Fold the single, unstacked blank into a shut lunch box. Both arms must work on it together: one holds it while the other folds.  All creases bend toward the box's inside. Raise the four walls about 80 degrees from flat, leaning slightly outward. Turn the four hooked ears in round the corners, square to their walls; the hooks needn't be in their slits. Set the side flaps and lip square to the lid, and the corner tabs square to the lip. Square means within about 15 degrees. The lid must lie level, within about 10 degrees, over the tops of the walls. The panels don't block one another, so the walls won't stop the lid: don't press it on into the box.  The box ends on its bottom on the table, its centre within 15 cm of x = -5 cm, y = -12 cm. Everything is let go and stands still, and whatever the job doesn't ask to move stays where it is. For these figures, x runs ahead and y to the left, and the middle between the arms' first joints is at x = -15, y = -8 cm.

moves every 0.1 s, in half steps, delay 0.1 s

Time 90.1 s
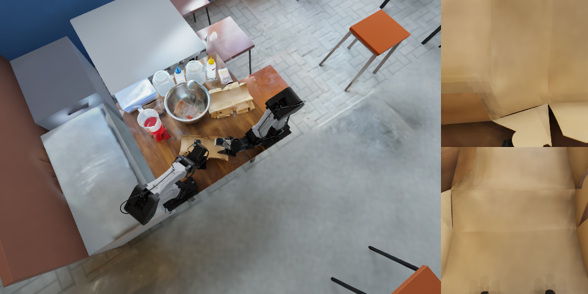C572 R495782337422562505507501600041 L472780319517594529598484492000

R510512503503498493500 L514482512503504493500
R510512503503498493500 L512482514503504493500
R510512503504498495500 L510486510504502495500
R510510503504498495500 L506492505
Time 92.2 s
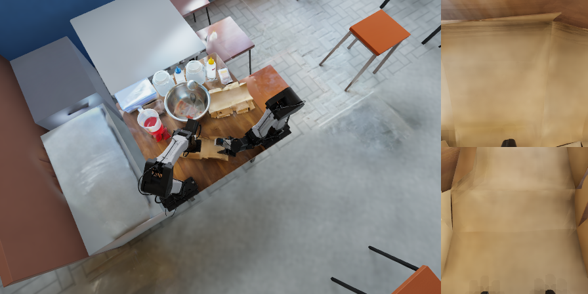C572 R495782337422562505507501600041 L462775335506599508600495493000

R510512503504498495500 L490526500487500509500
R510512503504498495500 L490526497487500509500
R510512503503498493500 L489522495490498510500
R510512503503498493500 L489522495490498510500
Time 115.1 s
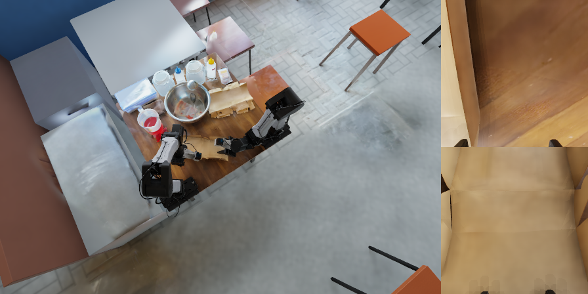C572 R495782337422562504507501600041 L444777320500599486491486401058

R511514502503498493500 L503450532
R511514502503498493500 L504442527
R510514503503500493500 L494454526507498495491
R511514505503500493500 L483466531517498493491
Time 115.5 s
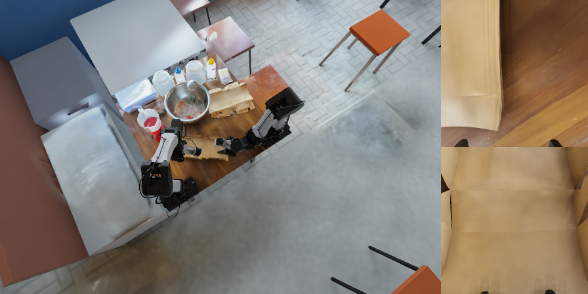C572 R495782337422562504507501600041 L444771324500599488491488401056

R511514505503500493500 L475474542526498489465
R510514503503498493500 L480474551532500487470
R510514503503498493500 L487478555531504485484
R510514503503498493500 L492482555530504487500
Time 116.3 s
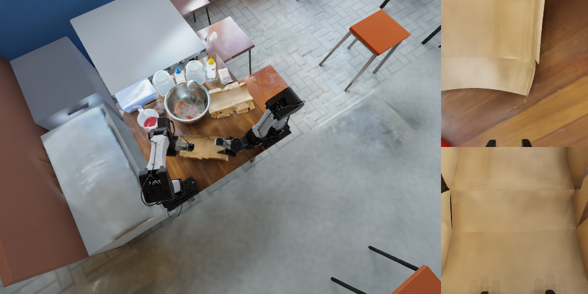C572 R495782337422562504507501600041 L437766331507600505494505400019

R511514505503498493500 L498484543526502492500
R511514502503498493500 L499484540526502492500
R511514502503498493500 L499486537523502491500
R512514504503500493500 L502490530517502493500
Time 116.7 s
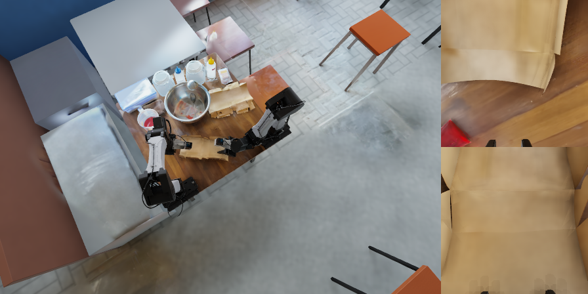C572 R495782337422562504507501600041 L436765334509599513494513401019

R511514505503500493500 L506494525513502494500
R511514505503500493500 L508496521511502495500
R510514503503498493500 L507496520509502496500
R510514503503498493500 L507496517509502496500
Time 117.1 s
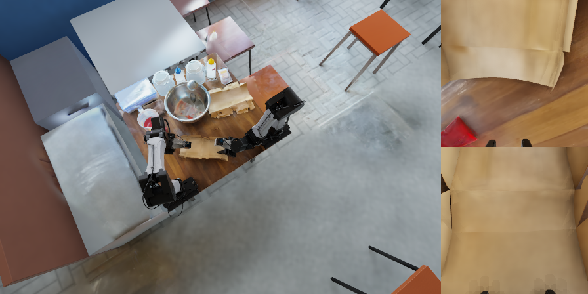C572 R495782337422562504507501600041 L436764335510598515494516401019

R511514505503498493500 L507496517508502497500
R511514502503498493500 L506496515507500495500
R512514504503500493500 L504496512
R511514505503500493500 L503498508
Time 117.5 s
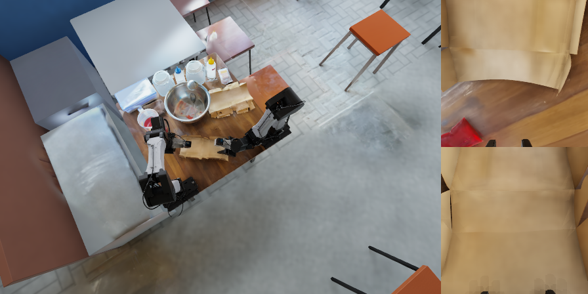C572 R495782337422562504507501600041 L436764337512598518494519402019

R511514505503500493500 L501498504
R511514505503498493500
R511514505503498493500
R511514505503498493500
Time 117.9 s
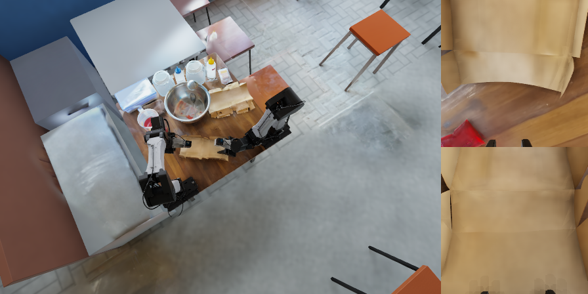C572 R495782337422562504507501600041 L437764337513597518494519402019

R511514502503498493500 L499496527513502498490
R511514502503500493500 L498490553528502495490
R511514502503500493500 L497488576541504493495
R511514505503500493500 L498486584548504491500
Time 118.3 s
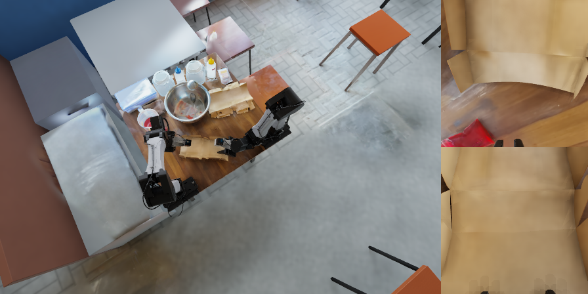C572 R495782337422562504507501600041 L436763341514596525494526404009

R511514505503498493500 L498494574545504491491
R510514503503498493500 L498498567540504491491
R511514505503498493500 L495502559539502492500
R511514502503498493500 L494504558537502494500
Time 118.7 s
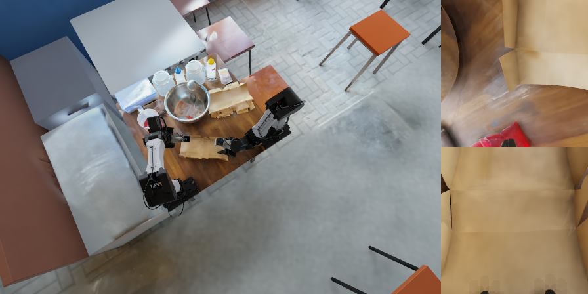C572 R495782337422562504507501600041 L436763351519588543495544411000

R512514504503500493500 L493528549534500493500
R511514505503500493500 L491548540530498494500
R511514505503500493500 L495560521515496494500
R510514503503498493500 L496552512506496498500
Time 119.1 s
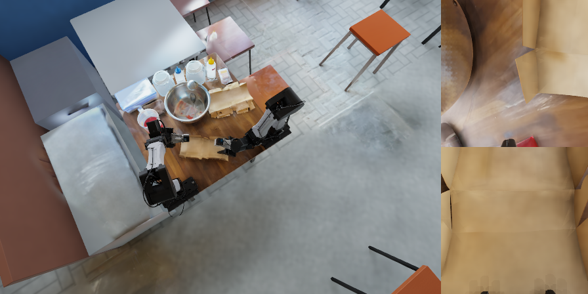C572 R495782337422562504507501600041 L435771354522582553498555416000

R511514505503498493500 L498536511502496499500
R511514505503498493500 L497528507
R511514502503498493500 L502528499497496500500
R511514502503498493500 L504528495
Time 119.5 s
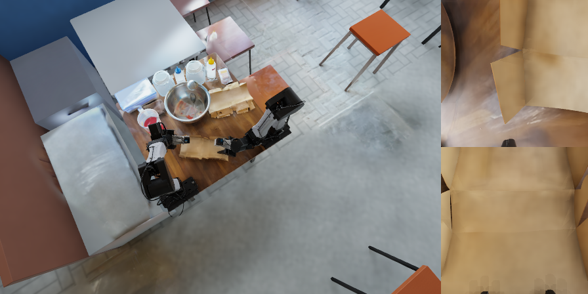C572 R495782337422562504507501600041 L435776355522582553498555416000

R511514505503500493500 L504526495494496499500
R511514505503500493500 L504526492494496499500
R511514505503500493500 L501520494
R511514505503498493500 L503520490494498499500
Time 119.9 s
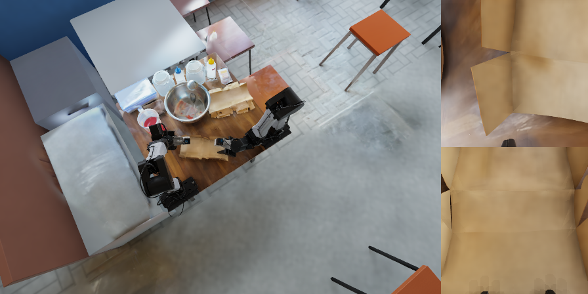C572 R495782337422562504507501600041 L435778354523582552500553415000

R511514505503498493500 L504520488494498499500
R511514502503498493500 L507524485492498499500
R511514502503500493500 L505520487494498499500
R511514505503500493500 L503516490
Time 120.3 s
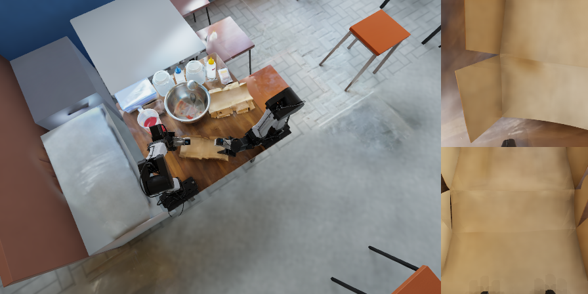C572 R495782337422562504507501600041 L436780353523583550500552414000

R511514505503500493500 L503512493
R511514505503498493500 L502510496
R510514503503498493500 L502510496
R510514503503498493500 L502510496
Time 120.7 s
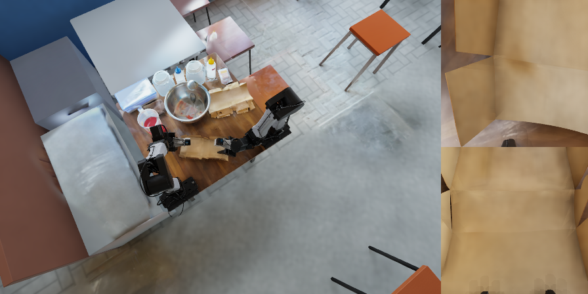C572 R495782337422562504507501600041 L436781353523583550500551414000

R511514502503498493500 L500506497
R511514505503500493500
R511514505503500493500
R511514505503500493500
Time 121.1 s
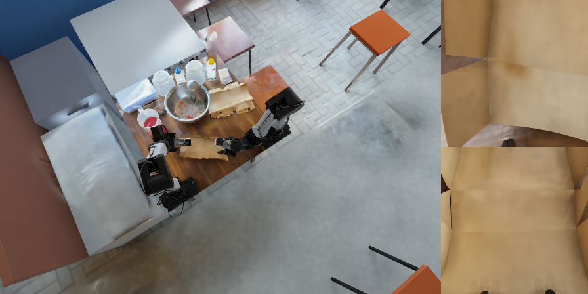C572 R495782337422562504507501600041 L436782352523584550501551414000

R511514505503498493500
R511514505503498493500
R512514504503498493500 L510500500
R511514502503498493500 L521500502
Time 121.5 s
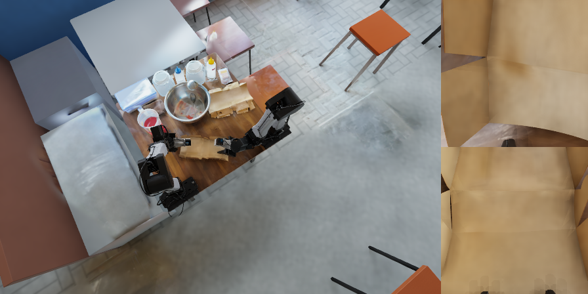C572 R495782337422562504507501600041 L436782352523584550501551414000

R511514502503500493500 L523498501
R511514505503500493500 L514496500
R511514505503500493500 L504490502
R511514505503498493500 L504486502
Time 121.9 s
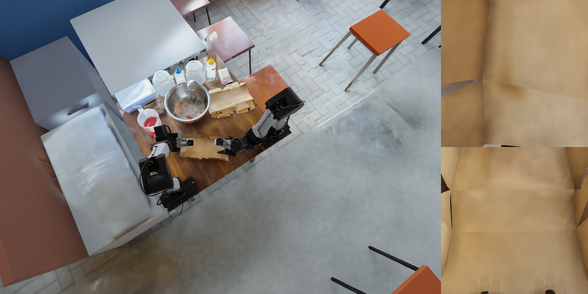C572 R495782337422562504507501600041 L439782352523585548500550413000

R510514503503498493500 L506482501
R510514503503498493500 L506478501
R511514502503498493500 L512472499
R512514504503500493500 L516468499
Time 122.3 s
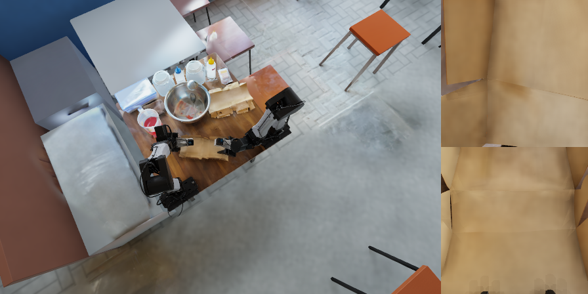C572 R495782337422562504507501600041 L439781352522584549501550413000

R511514505503500493500 L520464498
R511514505503500493500 L528466498
R511514505503498493500 L530470498
R510514503503498493500 L530478498497504495500
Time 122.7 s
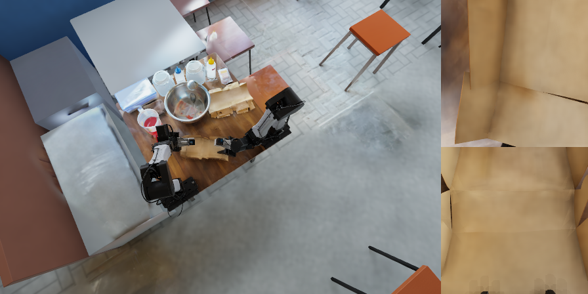C572 R495782337422562504507501600041 L442777352521584550500552414000

R510514503503498493500 L527484496497502495500
R511514502503498493500 L520484498
R512514504503500493500 L517482503
R511514505503500493500 L516482506
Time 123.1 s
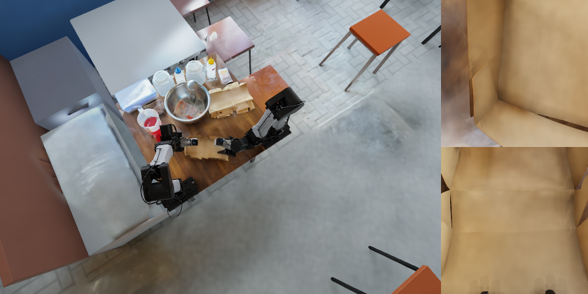C572 R495782337422562504507501600041 L446777351523585548499549413000

R511514505503500493500 L509484506
R511514505503498493500 L502484506
R510514503503498493500 L497484507
R512514504503498493500 L497484507
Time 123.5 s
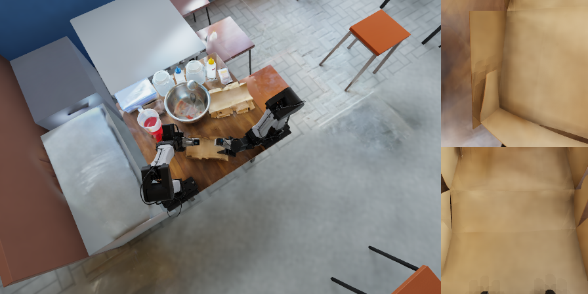C572 R495782337422562504507501600041 L448777351523585547500549413000

R511514502503498493500 L499484506
R511514505503500493500 L499484506
R511514505503500493500 L499486506
R511514505503500493500 L499490506
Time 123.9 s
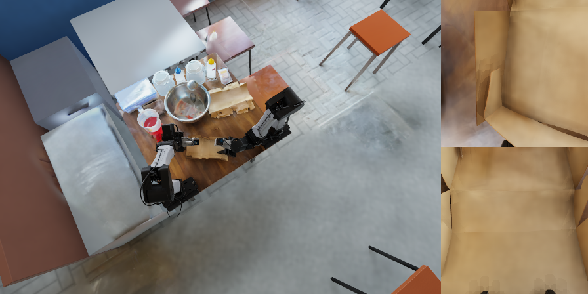C572 R495782337422562504507501600041 L448776351523584548500550413000

R511514505503498493500 L499494506
R510514503503498493500 L499494506
R512514504503498493500 L499496506
R511514502503498493500
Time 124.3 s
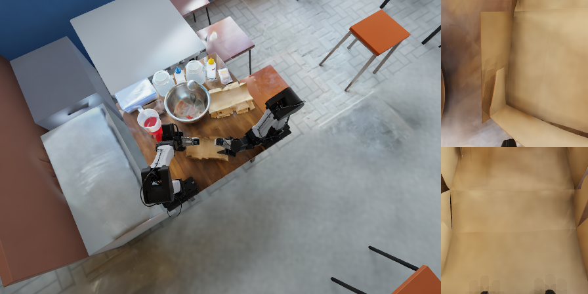C572 R495782337422562504507501600041 L448775351523584549500550413000

R511514505503500493500
R511514505503500493500
R511514505503500493500 L492496499499498498500
R511514505503498493500 L484494494495496496500
R511514505503498493500 L487492495494488492514
R511514505503498493500 L489494495495480489506
R511514502503498493500 L497496492495476486500
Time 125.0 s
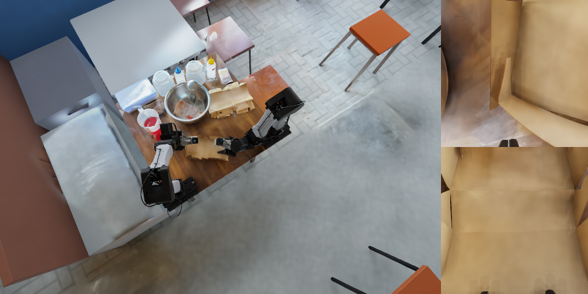C572 R495782337422562504507501600041 L446774352522585548505549413008

R511514502503498493500 L497496495494472485500
R512514504503500493500 L497496492494470485505
R511514505503500493500 L496500488493468483505
R511514505503500493500 L497500485493466483500
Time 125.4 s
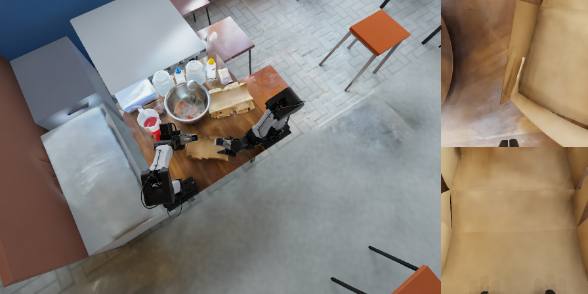C572 R495782337422562504507501600041 L445772352521584550520547414004

R511514505503498493500 L497502482491466484500
R511514505503498493500 L499506474489460481505
R511514502503498493500 L501508467488454479505
R511514502503498493500 L501508463487448478505
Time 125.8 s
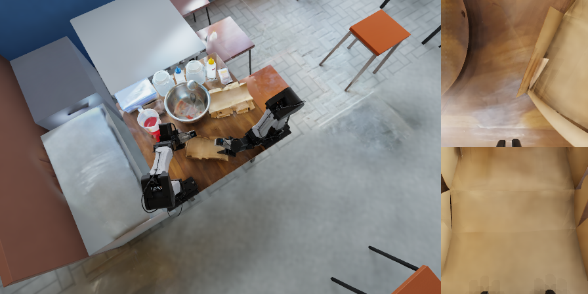C572 R495782337422562504507501600041 L445770351518583553539544419008

R511514505503500493500 L502508462486446476500
R511514505503500493500 L501512463486444473506
R511514505503500493500 L501514460486444473500
R511514505503498493500 L501516460484442474506
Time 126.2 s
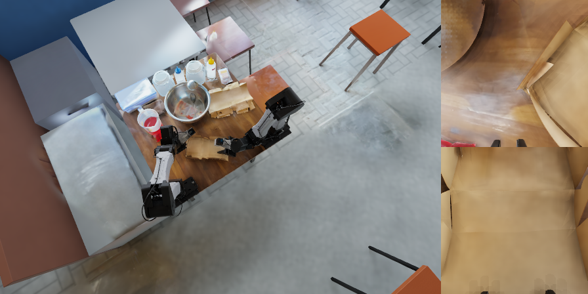C572 R495782337422562504507501600041 L445768347514582555563535431015

R511514505503498493500 L501514460484442474500
R512514504503498493500 L500516461487442475506
R511514502503498493500 L499518460487442475500
R511514502503500493500 L500520461487442475506
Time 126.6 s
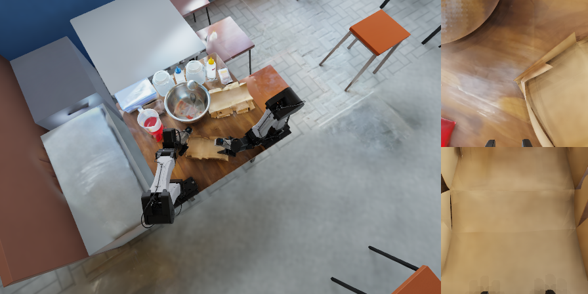C572 R495782337422562504507501600041 L446767344511583555580526446021

R511514505503500493500 L499518464487442475500
R511514505503500493500 L499518467487442475505
R511514505503498493500 L499518467490442475500
R511514505503498493500 L499522471491444477506
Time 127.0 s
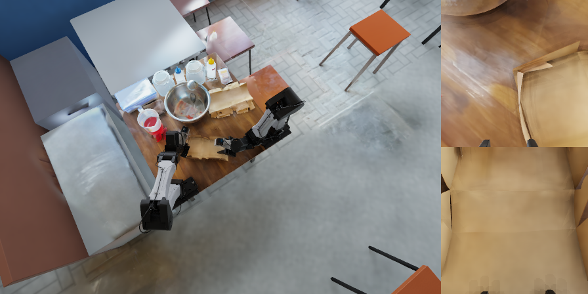C572 R495782337422562504507501600041 L448766340507583555594513468028

R510514503503498493500 L500524476493446476500
R511514502503498493500 L499522488495454479500
R511514502503500493500 L500518500499464484500
R511514505503500493500 L500522514504482492500
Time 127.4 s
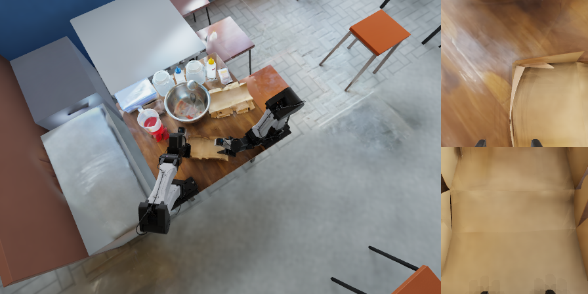C572 R495782337422562504507501600041 L450767338505583555600500492033

R511514505503500493500 L501528526507496500500
R511514505503498493500 L499538527505500504500
R511514502503498493500 L498536526
R512514504503498493500 L498528518
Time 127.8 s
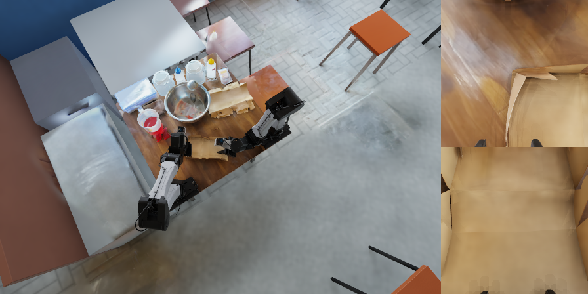C572 R495782337422562504507501600041 L450771341505584554600498494033

R511514505503500493500 L496522512505502504500
R511514505503500493500 L496522508502502503500
R511514505503498493500 L494528502498500504500
R511514505503498493500 L496528498
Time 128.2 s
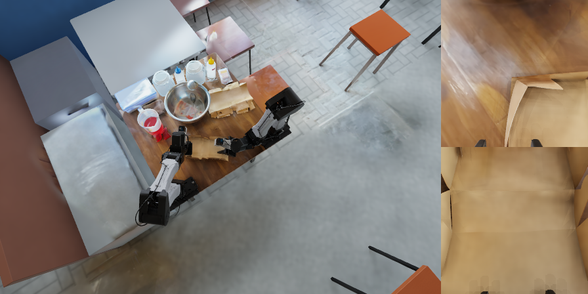C572 R495782337422562504507501600041 L451773342505583556600498494033

R511514505503498493500 L495526493495502503500
R511514502503498493500 L495526489493502505500
R511514502503500493500 L495524489493502505500
R512514504503500493500 L496522491495502503500
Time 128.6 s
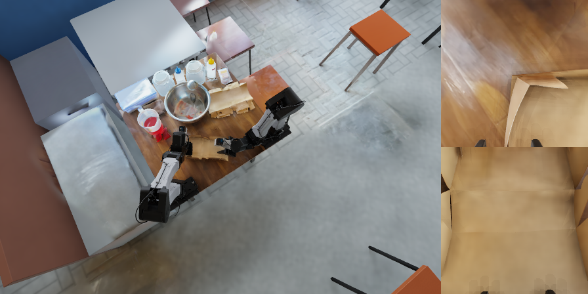C572 R495782337422562504507501600041 L451775342504584554600499494033

R511514505503500493500 L494518492
R511514505503498493500 L494518492
R512514504503498493500 L496516491
R511514505503498493500 L496516491
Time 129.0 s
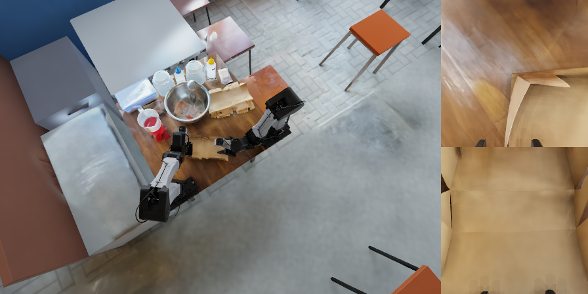C572 R495782337422562504507501600041 L451775342504585553600499494033

R512514504503498493500 L497514492
R511514505503500493500 L496508498
R512514504503500493500
R511514505503500493500
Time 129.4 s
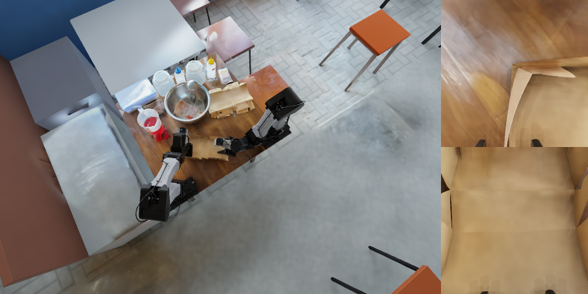C572 R495782337422562504507501600041 L450777341504585552600499493033

R510514503503498493500
R510514503503498493500
R511514505503498493500
R511514505503500493500
R511514502503500493500 L499500498500498500467
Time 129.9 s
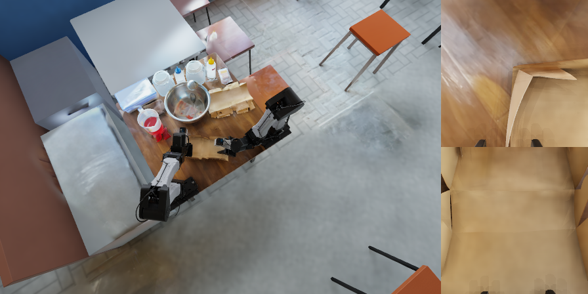C572 R495782337422562504507501600041 L450777341504585552600500493033

R511514502503500493500 L499500498500498500467
R511514505503498493500 L500500500500500500487
R511514505503498493500
R511514505503498493500
